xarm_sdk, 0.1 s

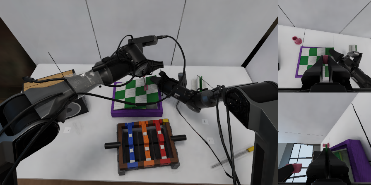R 491 -74 98, 69 69 -21, 0 -30 -95, 5. L 448 -19 197, 60 -12 -79, 2 -98 17, 13. Camera 3 -16 637, 61 1 -79, 1 -100 0
right.set_servo_cartesian([491.5, -73.9, 97.9, -102.6, -12.2, -42.5])
right.set_gripper_position(42)
left.set_servo_cartesian([448.4, -19.5, 196.8, 167.6, -36.3, 8.7])
left.set_gripper_position(115)

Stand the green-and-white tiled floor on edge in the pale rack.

right.set_gripper_position(0)
left.set_servo_cartesian([461.7, -7.0, 207.6, 168.7, -36.5, 7.6])
left.set_gripper_position(0)
